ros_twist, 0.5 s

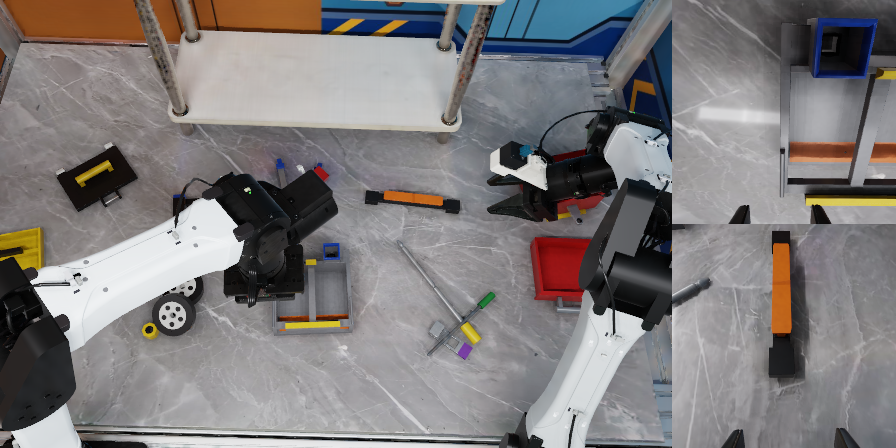R 421 -308 54, 9 75 -65, 99 -10 3, 48. L 230 42 97, 0 -1 -100, 8 -100 1, 32. Camera -43 -40 890, 43 -1 -90, 2 -100 2

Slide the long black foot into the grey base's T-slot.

right_twist: {linear: {x: 0.000, y: 0.000, z: 0.001}, angular: {x: 0.00, y: -0.01, z: 0.00}}
right_gripper: {position: 0.048}
left_twist: {linear: {x: 0.001, y: -0.001, z: 0.000}, angular: {x: -0.01, y: 0.00, z: 0.00}}
left_gripper: {position: 0.031}
